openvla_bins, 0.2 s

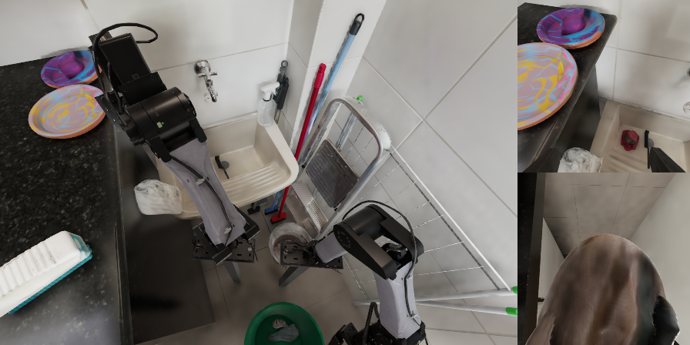R 203 500 625, -62 69 37, 49 71 -51, 60. L -260 -153 489, -56 -34 76, 78 -53 33, 69. Camera 1055, 2 -51 -86

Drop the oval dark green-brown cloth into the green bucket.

128 128 127 128 129 128 156 128 128 128 128 128 128 192
